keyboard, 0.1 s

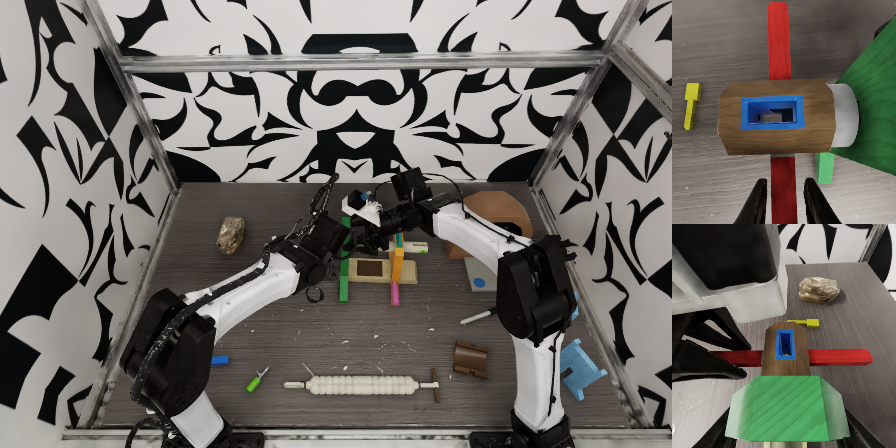R 26 710 543, -86 50 4, 5 0 100, 64. L -40 745 492, 3 80 59, 100 2 -9, 25. Camera 882, 0 78 63, 100 0 0

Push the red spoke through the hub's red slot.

R> x14 L> w1
